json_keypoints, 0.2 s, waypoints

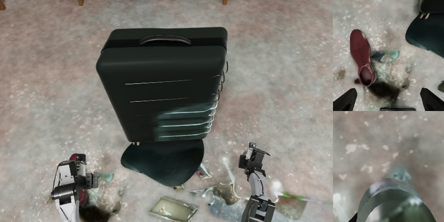R 422 -445 56, 55 -10 -83, -18 -98 0, 49. L 269 366 300, 45 0 -90, 0 -100 0, 92. Camera 16 -13 1436, 46 1 -89, 0 -100 -1
{"right": {"points": [356.3, -432.8, 156.4, 428.0, -410.6, 56.5, 415.5, -478.5, 56.4]}, "left": {"points": [215.8, 366.1, 407.4, 269.1, 310.4, 299.7, 269.4, 422.4, 300.2]}}

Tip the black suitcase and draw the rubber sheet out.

{"right": {"points": [385.7, -440.6, 198.2, 454.2, -428.3, 97.5, 445.7, -475.5, 97.4]}}
